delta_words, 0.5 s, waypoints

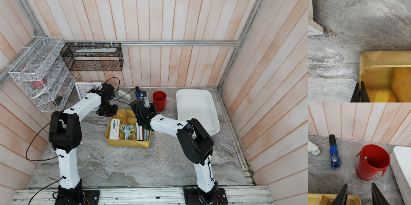R -31 723 581, 14 43 89, 98 -19 -6, 37. L -266 804 559, 2 98 19, 100 -1 -8, 3. Camera 878, 0 77 64, 100 0 0

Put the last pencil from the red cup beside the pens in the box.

R right 9 up 17 away 13 tipaway 10 cw 8 tipright 5 L left 1 down 4 near 6 tipnear 1 cw 1 tipleft 1 close 3
